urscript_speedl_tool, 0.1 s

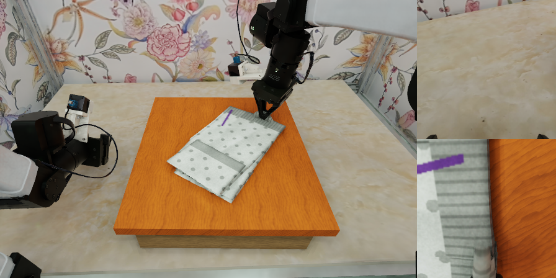R 135 339 485, -12 99 9, 59 0 80, 12. L -279 392 461, 1 36 93, 98 16 -7, 68. Camera 472, 0 66 75, 100 0 0

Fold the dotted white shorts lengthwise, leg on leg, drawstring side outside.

speedl(in_tool([0.000, 0.000, 0.000, 0.00, 0.00, 0.00]), a=5) # right
rq_move(232) # right
speedl(in_tool([0.000, 0.000, 0.000, 0.00, 0.00, 0.00]), a=5) # left
rq_move(68) # left
